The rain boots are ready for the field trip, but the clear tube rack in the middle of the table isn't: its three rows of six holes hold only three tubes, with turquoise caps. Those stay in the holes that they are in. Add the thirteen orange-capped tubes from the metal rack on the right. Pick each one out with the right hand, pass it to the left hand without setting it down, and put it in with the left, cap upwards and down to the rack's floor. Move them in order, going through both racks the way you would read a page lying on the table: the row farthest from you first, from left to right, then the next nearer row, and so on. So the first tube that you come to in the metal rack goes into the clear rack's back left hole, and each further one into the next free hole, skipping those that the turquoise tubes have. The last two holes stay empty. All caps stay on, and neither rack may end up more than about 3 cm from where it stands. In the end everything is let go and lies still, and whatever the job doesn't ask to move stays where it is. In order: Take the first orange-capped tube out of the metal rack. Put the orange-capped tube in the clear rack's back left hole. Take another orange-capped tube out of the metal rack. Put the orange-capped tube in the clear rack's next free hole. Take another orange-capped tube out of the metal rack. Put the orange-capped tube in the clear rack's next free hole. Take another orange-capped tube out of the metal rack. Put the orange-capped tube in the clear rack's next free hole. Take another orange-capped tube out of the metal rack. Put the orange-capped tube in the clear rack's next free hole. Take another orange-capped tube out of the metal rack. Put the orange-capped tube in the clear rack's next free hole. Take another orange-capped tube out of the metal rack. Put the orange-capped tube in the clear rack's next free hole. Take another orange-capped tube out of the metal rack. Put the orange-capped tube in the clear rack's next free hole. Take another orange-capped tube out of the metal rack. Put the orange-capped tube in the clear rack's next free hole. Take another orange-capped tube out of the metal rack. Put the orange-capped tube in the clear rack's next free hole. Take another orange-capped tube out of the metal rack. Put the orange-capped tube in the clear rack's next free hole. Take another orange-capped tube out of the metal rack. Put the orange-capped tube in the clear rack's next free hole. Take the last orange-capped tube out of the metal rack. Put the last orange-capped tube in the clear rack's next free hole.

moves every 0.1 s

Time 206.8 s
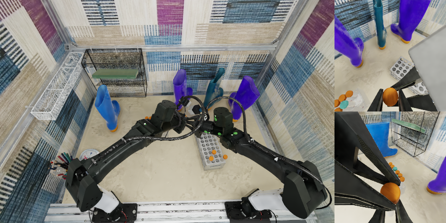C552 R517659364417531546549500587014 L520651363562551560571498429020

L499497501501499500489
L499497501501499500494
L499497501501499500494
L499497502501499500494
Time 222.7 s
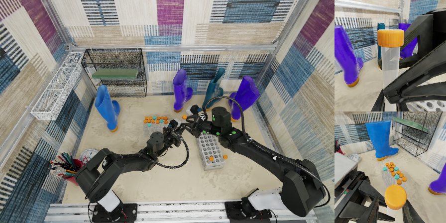C552 R516659364417532545548500588034 L520670364571504571571499429014

R502498500
R501497500
R501497499
R501497499
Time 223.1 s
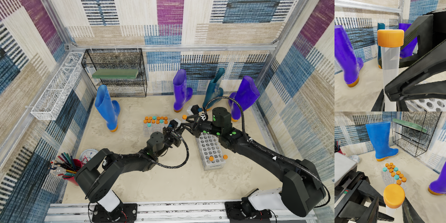C552 R516659364417531546548500588034 L520670364571504571571499429014

hold
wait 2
R500502500
hold
R500502500500500499494
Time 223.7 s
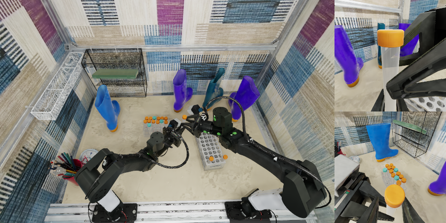C552 R516658364417531546548500588033 L520670364571504571571499429014

R500502500500500499494
R500502500500500499488
R500502500500500499488
R500502500499500499488
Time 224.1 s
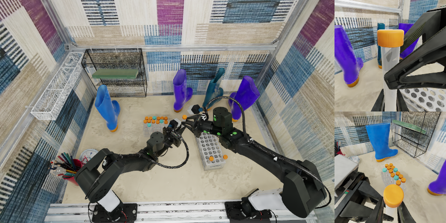C552 R516658364417531546549500587018 L520670364571504571571499429014

R499502500499500499489
R499501499499500499491
R499501500500500499491
R500501500500500499495
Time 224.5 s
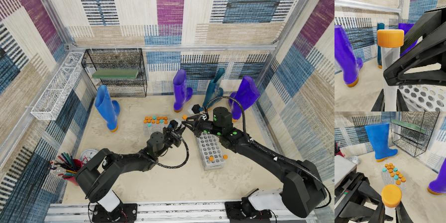C552 R517659364417531546549501587015 L520670364571504570570499429014

R500501500501499499495
R500501500501499499495
R500501500501499499504
hold
hold
